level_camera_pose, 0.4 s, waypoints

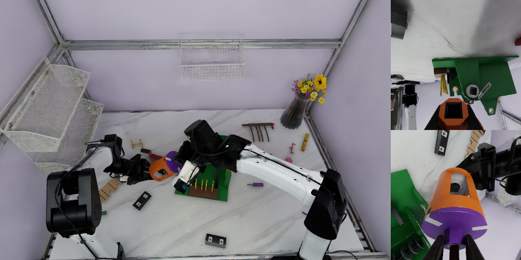R -51 659 412, -61 73 31, -72 -67 16, 24. L -158 777 424, 75 65 11, -5 -12 99, 26. Camera 878, 0 77 64, 100 0 0
R487665353439573531428433516024 L461694356575565511495488599026

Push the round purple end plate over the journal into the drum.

R487665353445579528439440551000 L461694356576565511496488599000
